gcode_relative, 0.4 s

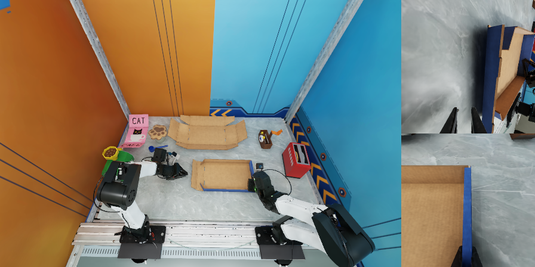R 268 -242 28, 75 -2 -66, -2 -100 0, 8. L 288 136 32, 15 -76 -64, -1 -65 76, 15. Camera -123 40 882, 64 1 -77, 1 -100 0

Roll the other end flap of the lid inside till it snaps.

T1 G91 G1 X-0.1 Y0.1 Z-0.2 A0.0 B0.0 C0.0 S0.0
T2 G91 G1 X0.5 Y-17.9 Z3.1 A0.2 B0.8 C0.8 S30.6
